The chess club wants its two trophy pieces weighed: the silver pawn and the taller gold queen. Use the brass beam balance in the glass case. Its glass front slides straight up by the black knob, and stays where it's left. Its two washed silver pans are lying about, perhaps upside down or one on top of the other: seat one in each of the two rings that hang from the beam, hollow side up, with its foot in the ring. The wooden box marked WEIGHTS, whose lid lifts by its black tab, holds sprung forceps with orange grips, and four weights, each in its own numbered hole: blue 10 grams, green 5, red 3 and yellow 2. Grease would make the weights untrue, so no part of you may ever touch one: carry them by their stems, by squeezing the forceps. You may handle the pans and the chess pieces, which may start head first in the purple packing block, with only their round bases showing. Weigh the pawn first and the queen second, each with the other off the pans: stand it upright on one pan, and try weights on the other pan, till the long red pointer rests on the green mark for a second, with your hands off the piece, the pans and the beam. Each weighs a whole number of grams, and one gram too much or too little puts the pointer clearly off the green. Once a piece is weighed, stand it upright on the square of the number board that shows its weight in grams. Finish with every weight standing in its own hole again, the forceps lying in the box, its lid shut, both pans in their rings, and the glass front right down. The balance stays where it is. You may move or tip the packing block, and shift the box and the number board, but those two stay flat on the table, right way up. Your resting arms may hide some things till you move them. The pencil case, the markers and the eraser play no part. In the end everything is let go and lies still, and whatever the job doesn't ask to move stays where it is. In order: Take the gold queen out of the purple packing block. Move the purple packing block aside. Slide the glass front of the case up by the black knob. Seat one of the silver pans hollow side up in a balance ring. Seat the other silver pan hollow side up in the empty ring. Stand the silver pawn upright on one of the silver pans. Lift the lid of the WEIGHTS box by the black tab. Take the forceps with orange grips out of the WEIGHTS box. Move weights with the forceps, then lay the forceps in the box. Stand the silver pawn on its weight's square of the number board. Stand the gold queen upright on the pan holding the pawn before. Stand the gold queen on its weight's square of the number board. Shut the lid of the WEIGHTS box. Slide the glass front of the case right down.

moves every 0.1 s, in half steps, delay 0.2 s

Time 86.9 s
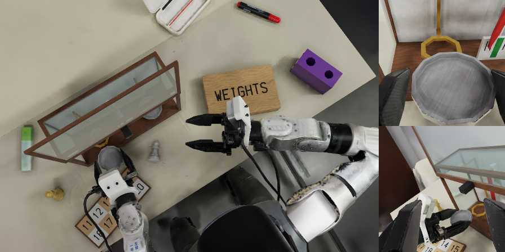C579 R502674283400500501500542591046e594678276 L455719278459532585590499544061e485715198

L471510538499500502500
L460514551
L464516548
L476514534
L481512530
